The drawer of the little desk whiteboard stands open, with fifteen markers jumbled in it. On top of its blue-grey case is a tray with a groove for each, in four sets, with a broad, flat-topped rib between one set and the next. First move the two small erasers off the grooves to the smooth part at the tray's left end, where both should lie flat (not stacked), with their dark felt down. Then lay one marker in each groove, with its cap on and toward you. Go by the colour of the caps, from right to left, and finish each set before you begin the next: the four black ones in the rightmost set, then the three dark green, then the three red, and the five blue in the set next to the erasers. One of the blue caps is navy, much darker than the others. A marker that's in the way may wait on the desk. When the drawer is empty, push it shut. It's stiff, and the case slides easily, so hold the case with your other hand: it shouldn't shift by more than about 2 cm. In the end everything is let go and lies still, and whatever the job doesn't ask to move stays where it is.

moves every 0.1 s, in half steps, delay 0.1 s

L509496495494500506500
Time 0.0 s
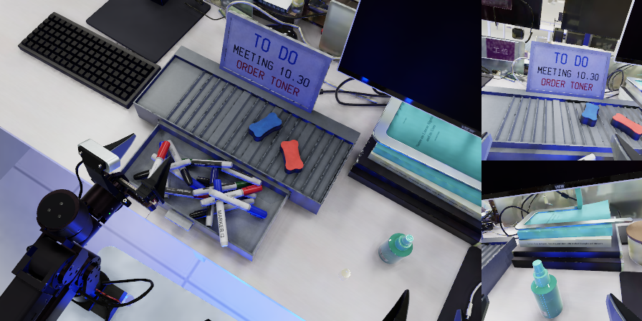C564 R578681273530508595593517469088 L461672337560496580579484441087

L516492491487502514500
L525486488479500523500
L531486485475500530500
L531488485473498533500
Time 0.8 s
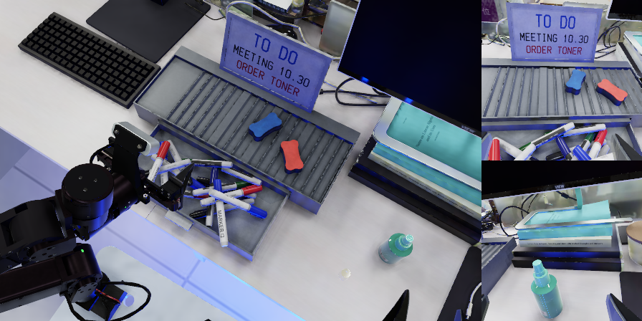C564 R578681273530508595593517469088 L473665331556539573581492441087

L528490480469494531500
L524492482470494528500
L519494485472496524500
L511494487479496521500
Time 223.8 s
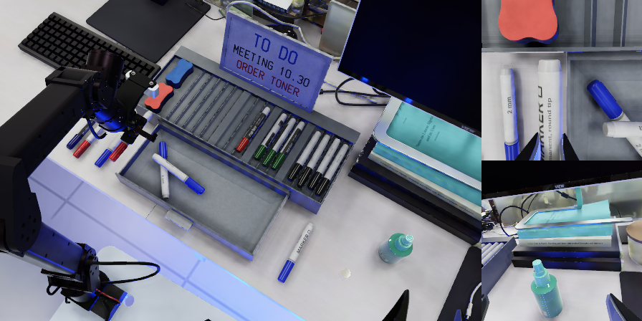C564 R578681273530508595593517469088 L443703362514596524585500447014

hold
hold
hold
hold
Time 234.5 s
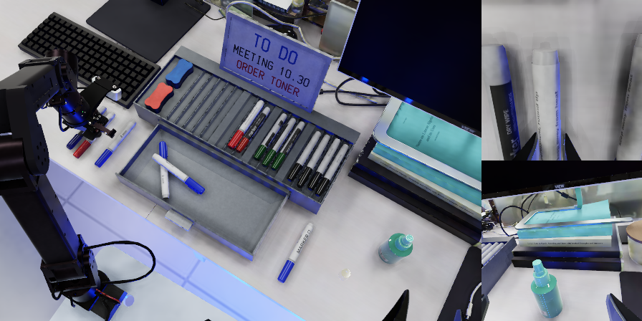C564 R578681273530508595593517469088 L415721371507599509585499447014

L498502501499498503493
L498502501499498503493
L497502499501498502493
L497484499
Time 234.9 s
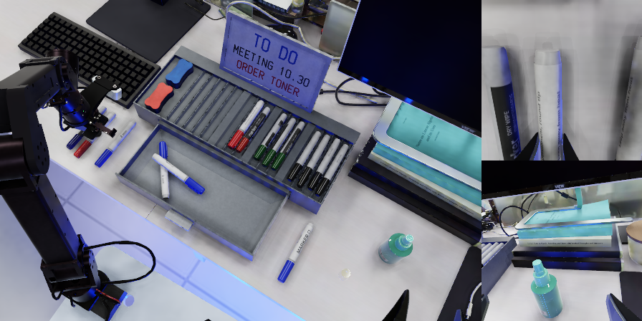C564 R578681273530508595593517469088 L415721371506599509585499447014

L497468499
L508436498
L518414499
L535416497
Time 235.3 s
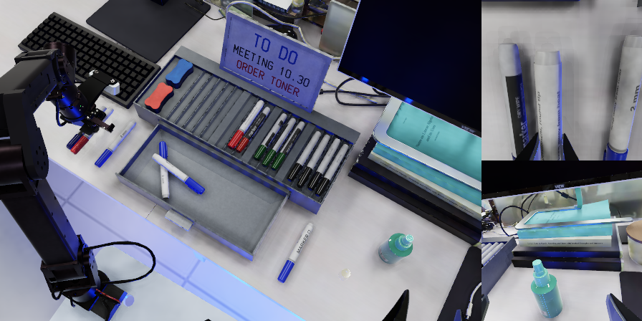C564 R578681273530508595593517469088 L416713372505599510585500448014

L552430494
L535460492
L513482495
L498494497
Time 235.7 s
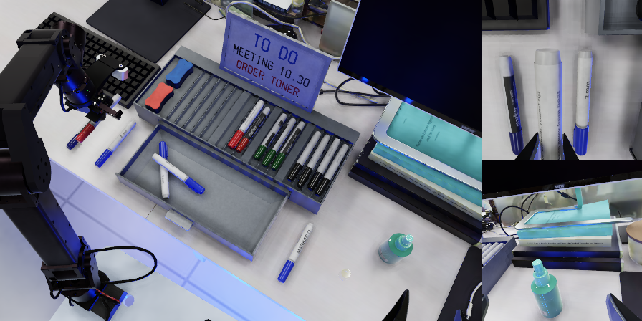C564 R578681273530508595593517469088 L423703371506599509585500447014

L499496498
L500496500
L498496501
L498496501
L500496500
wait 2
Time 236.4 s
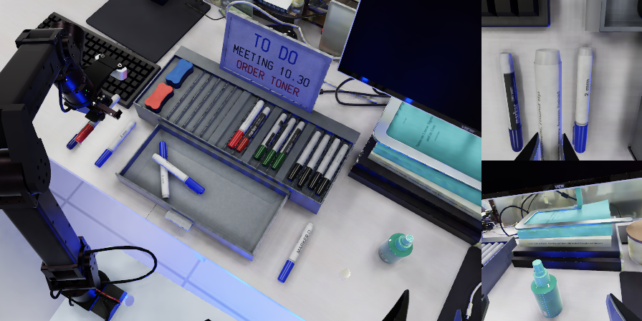C564 R578681273530508595593517469088 L423702371506599509585500448014

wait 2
L528492501
L556486501
L576480501
L575482500
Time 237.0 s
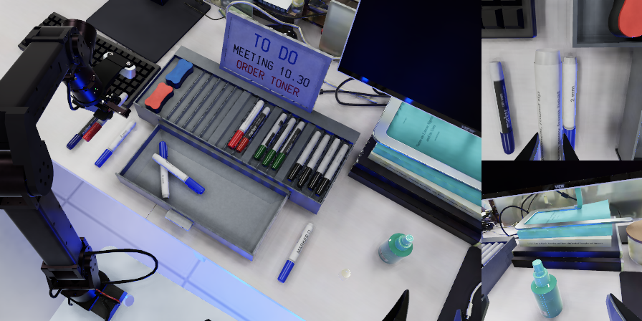C564 R578681273530508595593517469088 L431700371506599509584500446014

L573484500
L550490500
L550492500497498499490
L559494499
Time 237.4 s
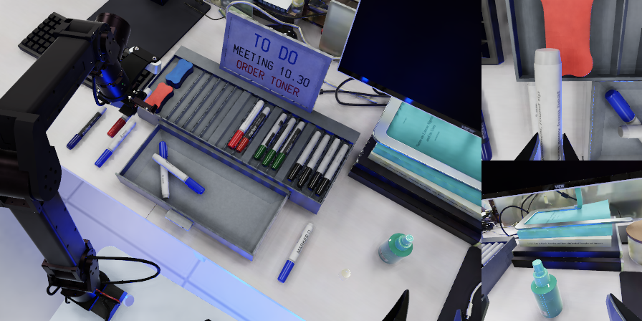C564 R578681273530508595593517469088 L442697372505599510585501447014

L576492501
L553496500
L550498500
L559498499
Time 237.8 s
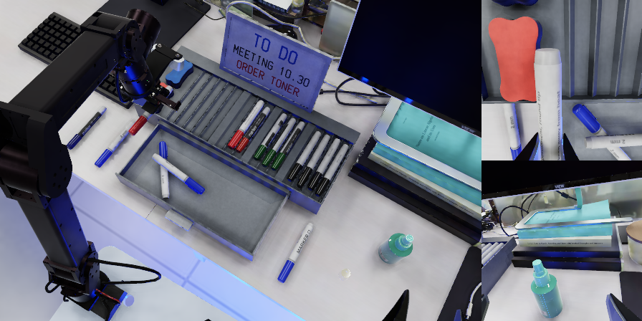C564 R578681273530508595593517469088 L454695372506599509584500446014

L578498500
L553500500
L550502500
L560500501
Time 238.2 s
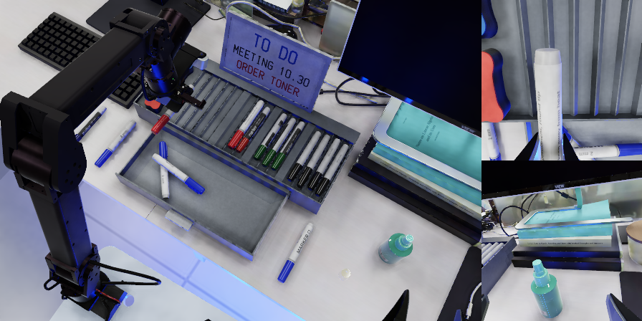C564 R578681273530508595593517469088 L466694372506599509584500446014

L578500500
L554502498
L550504500
L558506502
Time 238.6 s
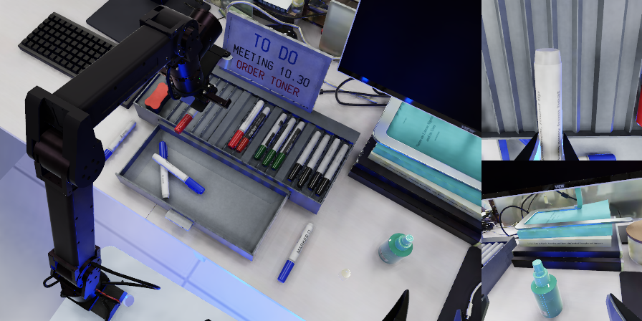C564 R578681273530508595593517469088 L478694372506599509584500446014

L575508500
L554506498
L550512500497498502490
L551516501
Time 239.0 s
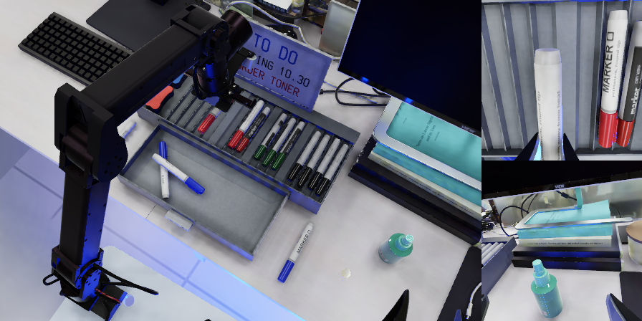C564 R578681273530508595593517469088 L491694373506599509585500447014

L555522499
L537516498
L516522500
L505530502
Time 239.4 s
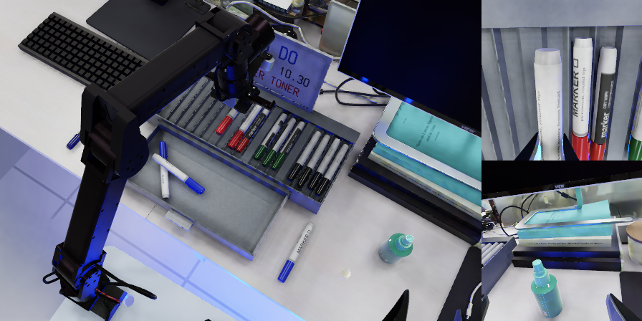C564 R578681273530508595593517469088 L498697372505600508585500447014

L505534502
L506530503
L506526503
L504522503
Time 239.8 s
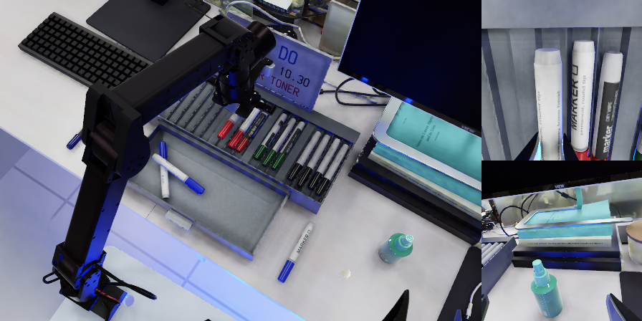C564 R578681273530508595593517469088 L499702372505600508585500447014

L504522503
L503522501
L501522502
L501516502
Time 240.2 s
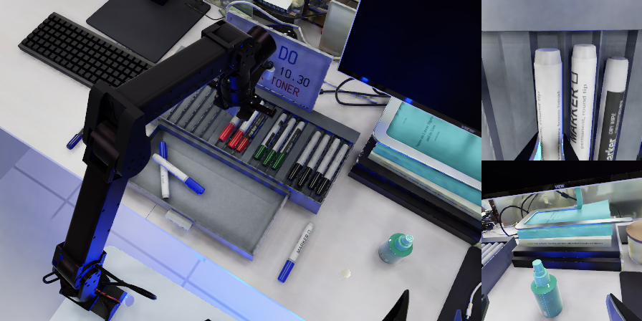C564 R578681273530508595593517469088 L499705372505600507585500447014

L502510503502500499514
L501508502500500500506
L501506502
hold
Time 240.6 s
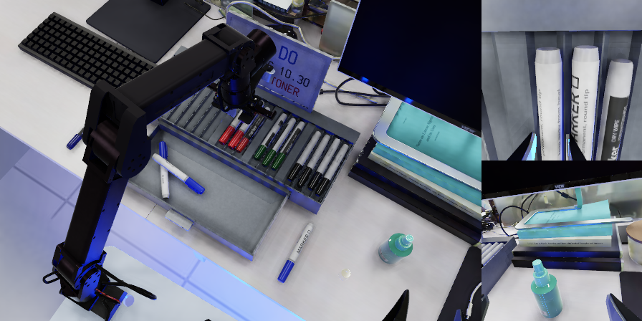C564 R578681273530508595593517469088 L499706372505600508585500447021

L498504501
L498504501
hold
hold
hold
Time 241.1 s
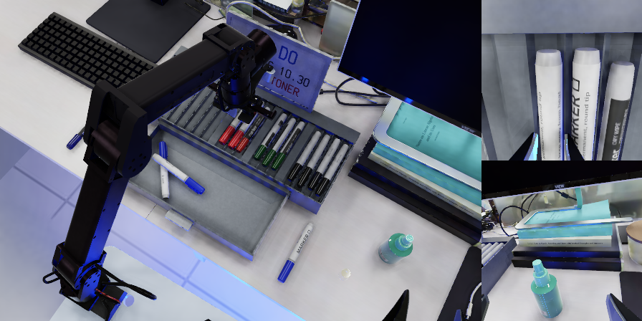C564 R578681273530508595593517469088 L499706373505600507585500447020

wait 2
L497472495502496499500
L495444491502494499500
L485448481503478498509
L475466471505464497509
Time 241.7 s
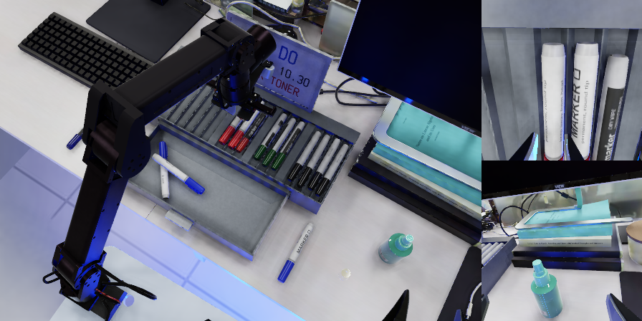C564 R578681273530508595593517469088 L498700371505600508588500452023

L470486466507456496506
L475490471509452495500
L477490474510452494500
L476490472511452496500
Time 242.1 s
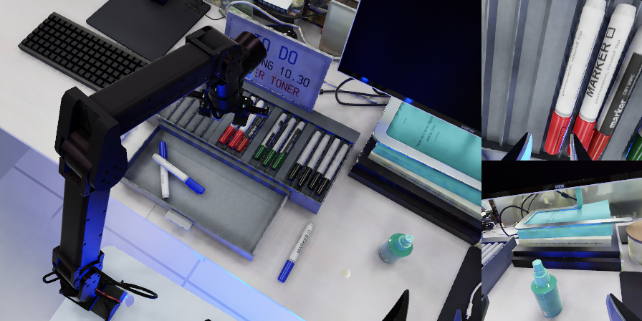C564 R578681273530508595593517469088 L492698364503599513597500477028

L473490472510452497500
L473492472510452497500
L473494472511452499500
L473496472509452500500
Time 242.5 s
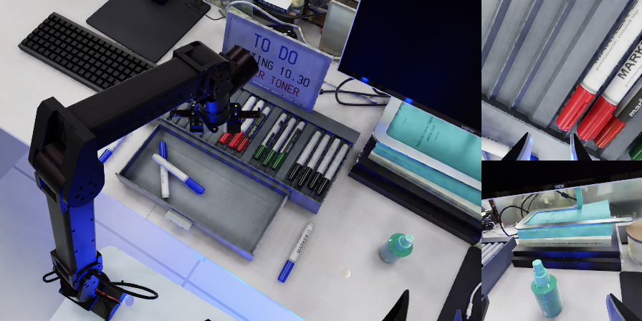C564 R578681273530508595593517469088 L487698359499599517600500502028

L473498472509452500500
L470502471509450500500
L470506471510450501500
L470506471510452501500
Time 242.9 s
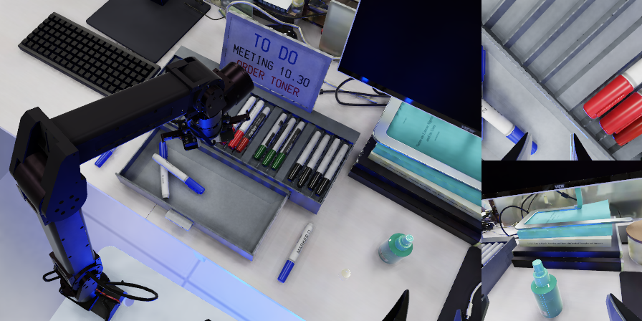C564 R578681273530508595593517469088 L481698352492598520594501534028

L468508472511452503500
L467508470511452503500
L468508472509454504500
L472506474506458503500
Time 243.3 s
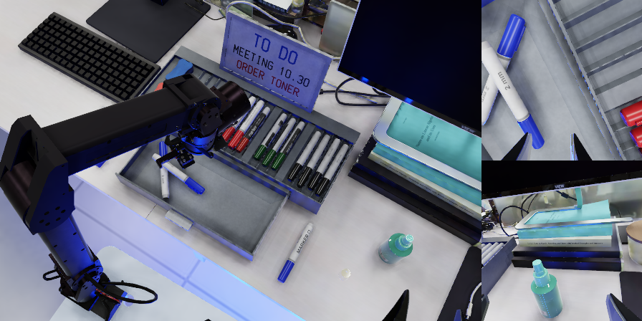C564 R578681273530508595593517469088 L476700346484596522581500559028

L477504479505468504500
L479504482505474504500
L481502486504478503500
L483502486504480503500
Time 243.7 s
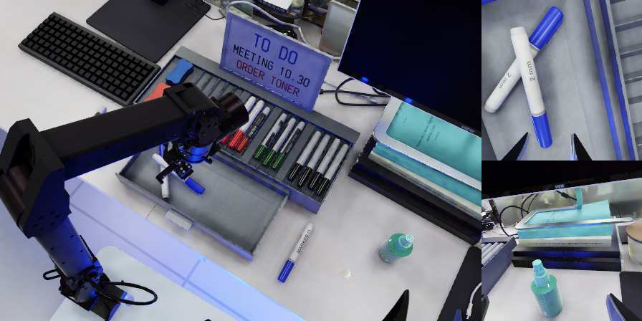C564 R578681273530508595593517469088 L473701343479596521569500572028

L484502488504484503500
L484502488503484505500
L484502488503484505500
L487502489502488503500
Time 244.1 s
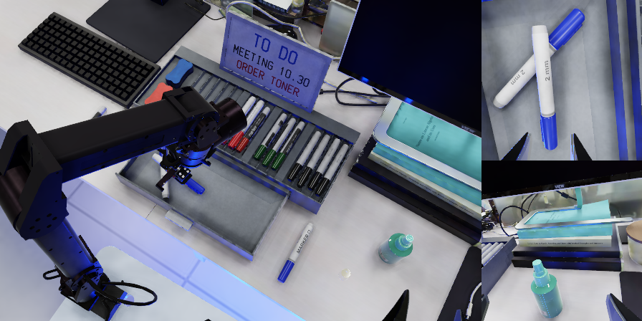C564 R578681273530508595593517469088 L472701341477595520562499578028

L489502492502492503500
L494498497
L495498498
L495498498
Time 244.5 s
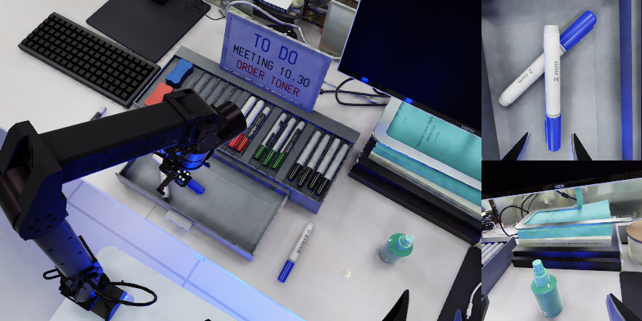C564 R578681273530508595593517469088 L471702340475595519559499581028

L495498498
L496500500
hold
hold
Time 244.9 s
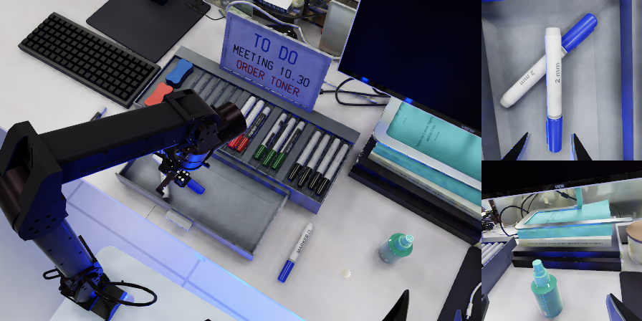C564 R578681273530508595593517469088 L470702340474595520559499581028

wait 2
L493520504
L489540509
L489550513
L491552516
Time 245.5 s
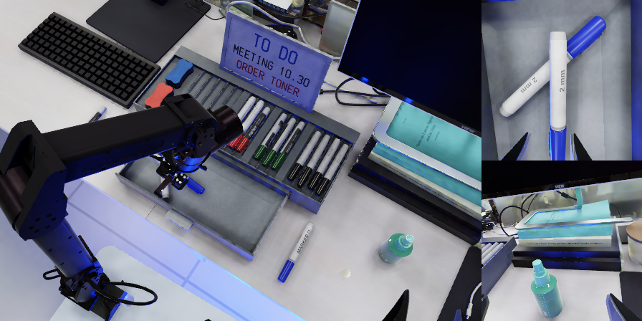C564 R578681273530508595593517469088 L468706340473594519558500582028

L493544513
L497536511
L500526509
L499522507
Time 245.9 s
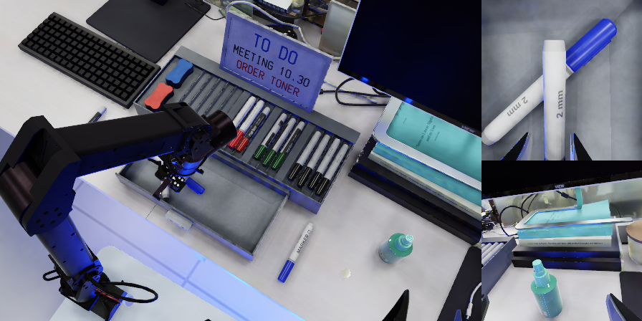C564 R578681273530508595593517469088 L466714342474594519558499582028

L500514504499502498478
L501508502499502498478
L503504501499502498488
L503502501499502498493
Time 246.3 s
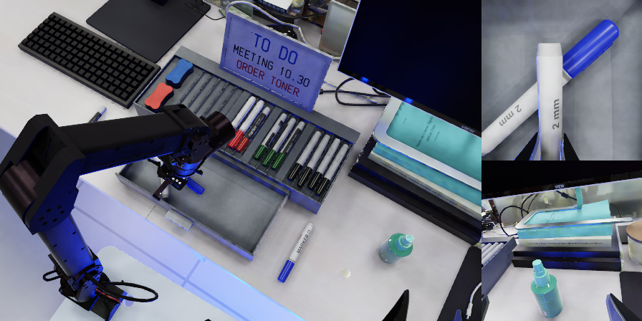C564 R578681273530508595593517469088 L466715343474595520558499582014

L502504499497502499493
L502504499497502499493
L503484498
L503464498
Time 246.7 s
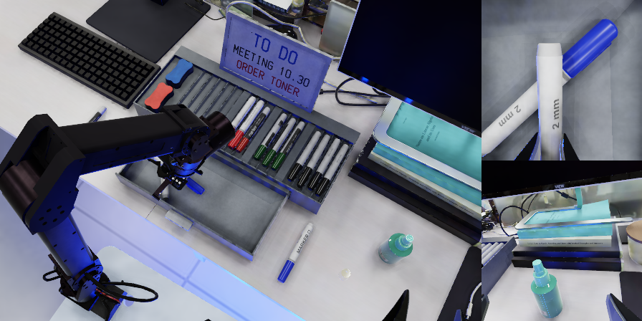C564 R578681273530508595593517469088 L466715343474595519558499581014

L504426503500506500490
L507402508500512500490
L509398513498522501490
L510406517497530502490
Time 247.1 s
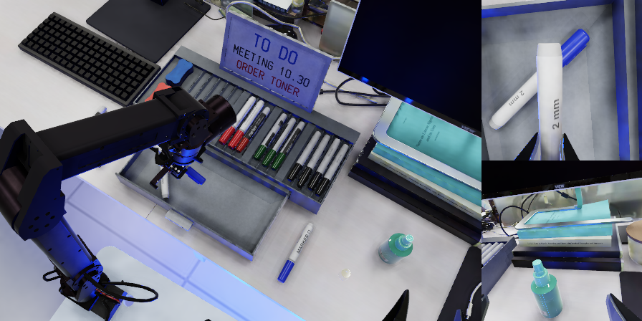C564 R578681273530508595593517469088 L468700345477595521563498577014

L503444510497522502490
L498478501498510501490
L498498497
hold
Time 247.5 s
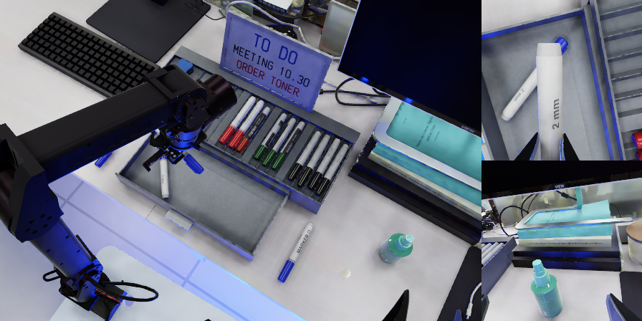C564 R578681273530508595593517469088 L469693346478595522570499571014

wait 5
L507498508499510498490
L510498515499520498490
L517502527497532499490
L524504535497540499490
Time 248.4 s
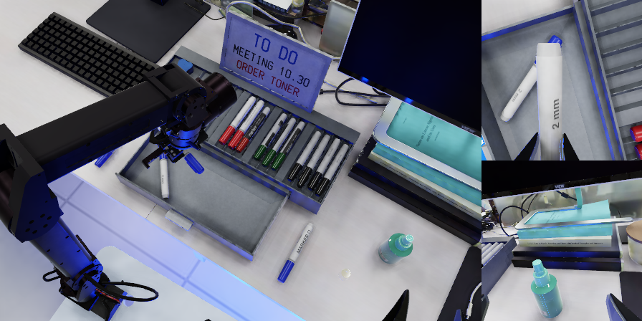C564 R578681273530508595593517469088 L470692348482595523578500563014

L528506537496544497490
L528504537496546497490
L528504537497546499490
L528506537497546499490
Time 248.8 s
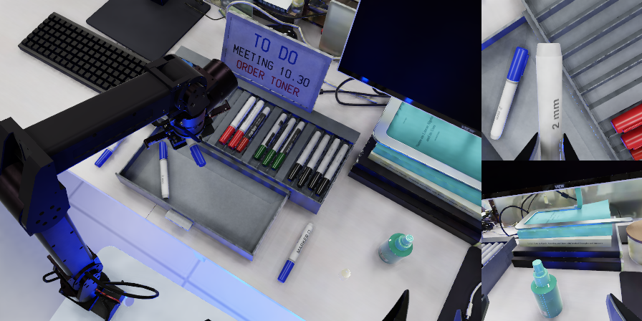C564 R578681273530508595593517469088 L475693355489596524592500540014

L528506537497546499490
L528504537497546499490
L528504537497546499490
L528506537497546499490
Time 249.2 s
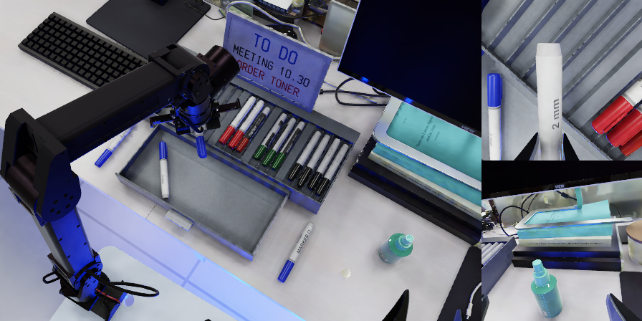C564 R578681273530508595593517469088 L479694361497597524599500513014

L528506537497546499490
L528504537497546499490
L528504537497546499490
L527504536498546501490
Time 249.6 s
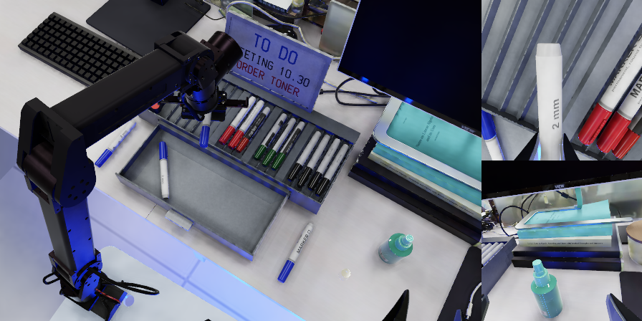C564 R578681273530508595593517469088 L484694368504598522599500486014

L526506534497546502490
L526506534497546502490
L522512531497542502490
L521516530497540502490
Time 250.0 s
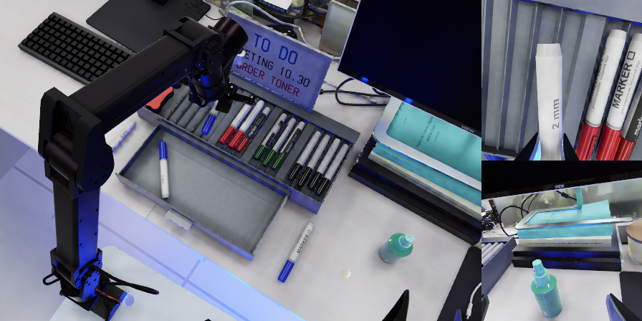C564 R578681273530508595593517469088 L488695374508598518591500459014

L515528519497526502490
L509534509498514501490
L506532506499506498490
L506526506
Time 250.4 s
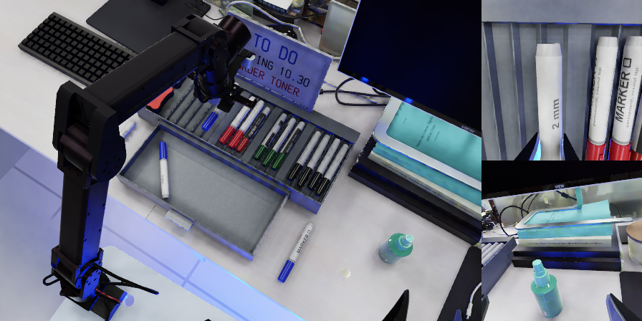C564 R578681273530508595593517469088 L490700376508599515586501449014

L506522506
L504520507
L504520507
L503520505
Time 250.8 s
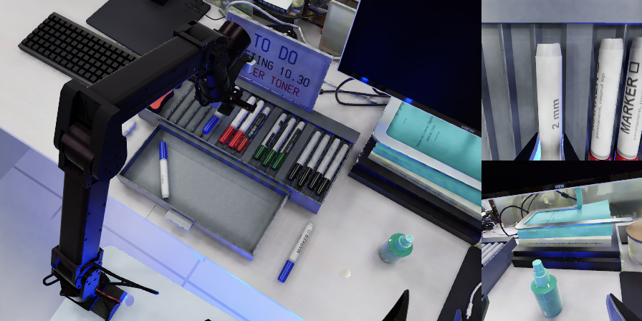C564 R578681273530508595593517469088 L490703376508599515586500448014

L505520504
L505514504501502497514
L505508504501500497506
L504504503
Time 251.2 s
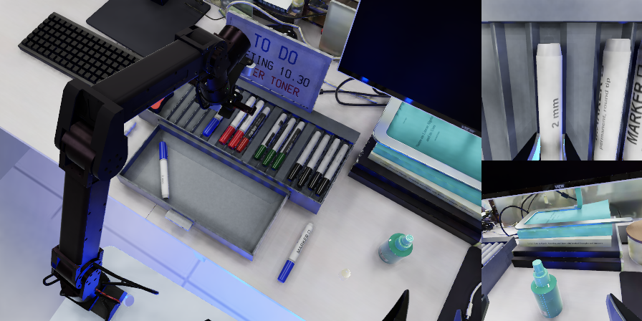C564 R578681273530508595593517469088 L490706376509598515585500448023

L502504503
L502504503
L502502503
L502502503
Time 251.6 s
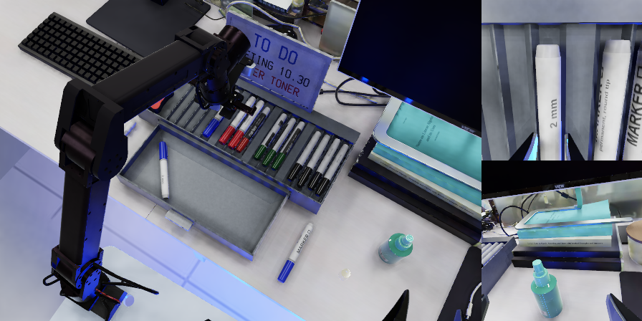C564 R578681273530508595593517469088 L490706377509598515585500448020

hold
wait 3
L498474497500504500500
L495444491500506500500
L488450486501522502509
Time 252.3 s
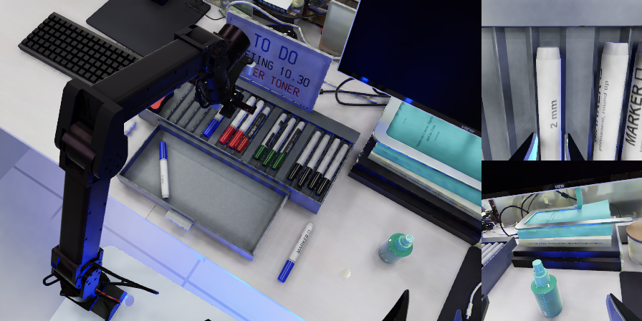C564 R578681273530508595593517469088 L490703377510598515585500447020

L480468481503536501509
L478488480503544501506
L480494484502546499500
L483492486503548498500
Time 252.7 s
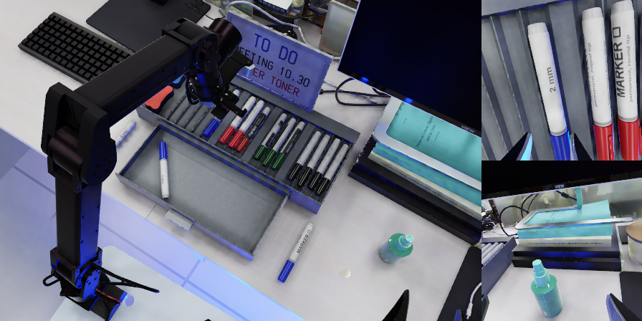C564 R578681273530508595593517469088 L486699373513598512571500429029

L483492486503548498500
L482492485503550498500
L482492485503548498500
L484492484502548499500
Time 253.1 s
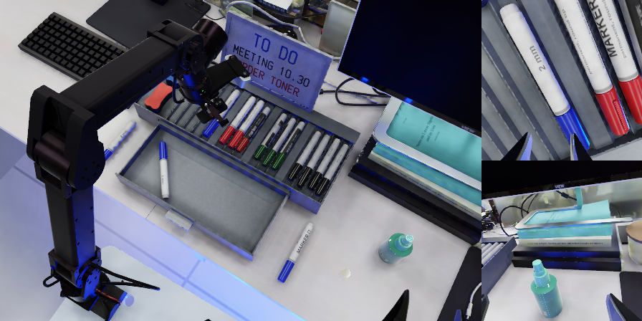C564 R578681273530508595593517469088 L483699371517598509548500412029

L484492484502548499500
L482494480501550497500
L481494478501550497500
L481494478501548497500
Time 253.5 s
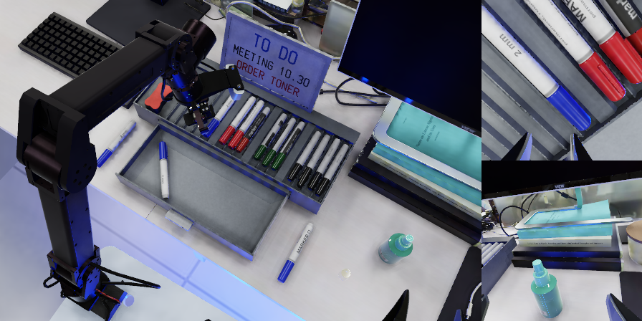C564 R578681273530508595593517469088 L479698369520598504521500402029

L481494478499548498500
L481494478499548498500
L480496477499550498500
L480496477499550498500
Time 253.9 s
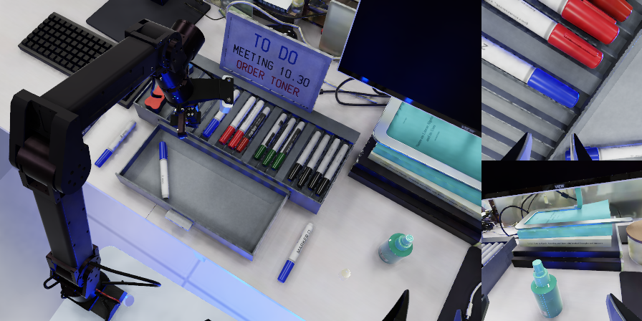C564 R578681273530508595593517469088 L475698366521598498493500400029

L483498477499550498500
L482500476499548498500
L482502476498548497500
L480502477498548497500
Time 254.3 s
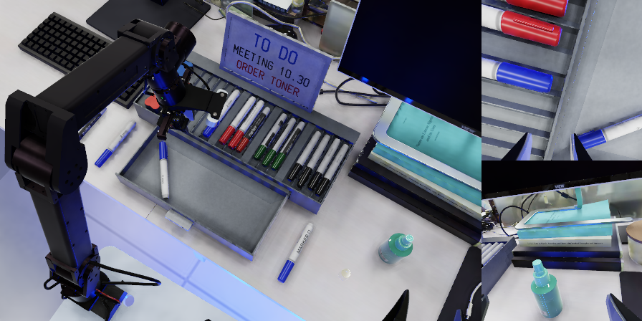C564 R578681273530508595593517469088 L472699363520598492465500406029

L480502477498548497500
L482502476497548499500
L482502476497548499500
L480504477496548497500
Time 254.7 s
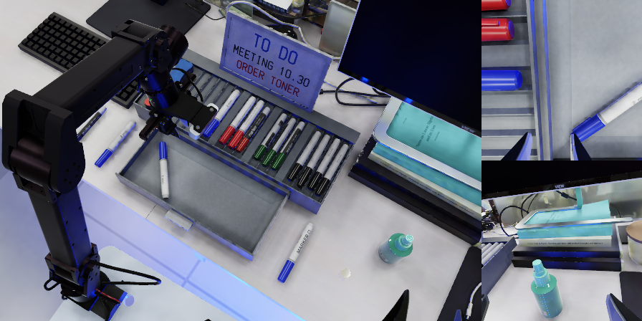C564 R578681273530508595593517469088 L469700360518597487440500420029

L478506476497548499500
L478506476497548499500
L478506476496548500500
L476506477496550500500
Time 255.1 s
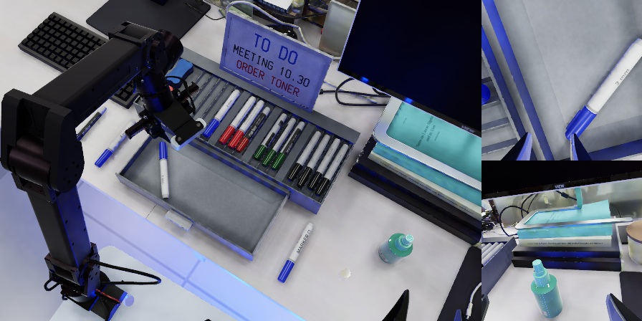C564 R578681273530508595593517469088 L465701357515597481420501440029

L475506475497548502500
L476508477497546502500
L479506479497540502500
L483502482497532502500
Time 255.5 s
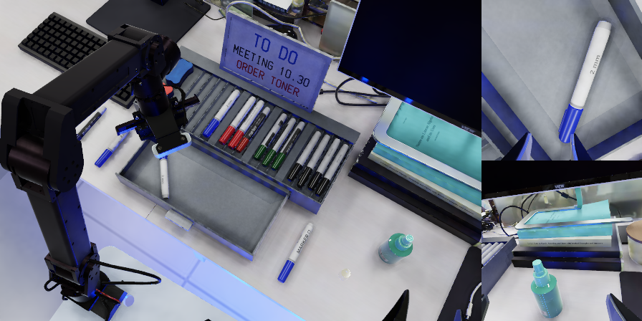C564 R578681273530508595593517469088 L461702355509597477407500464029

L483502482497528502500
L483502482496528500500
L485500485496524500500
L488498486497520502500
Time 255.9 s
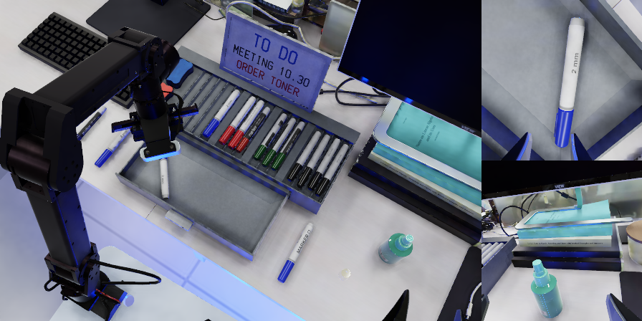C564 R578681273530508595593517469088 L459703353506597475402501479029

L487498484497520502500
L490498485497514502500
L493498488497506502500
L495496491
